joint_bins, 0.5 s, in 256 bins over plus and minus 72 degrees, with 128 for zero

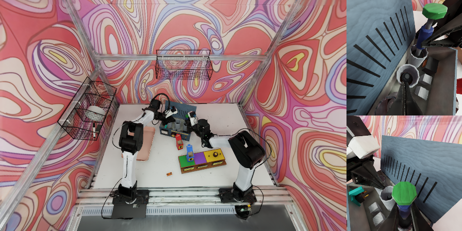R joints 31 109 52 42 0 0, 450 -41 136, 84 49 -25, 50 -86 -1, 20. L joints -15 127 99 -31 48 51, 472 54 108, 15 -80 -58, -98 -19 1, 0. Camera -121 64 886, 64 -1 -77, -1 -100 0

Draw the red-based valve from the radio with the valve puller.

128 122 135 104 128 129 9 128 129 128 128 129 128 0
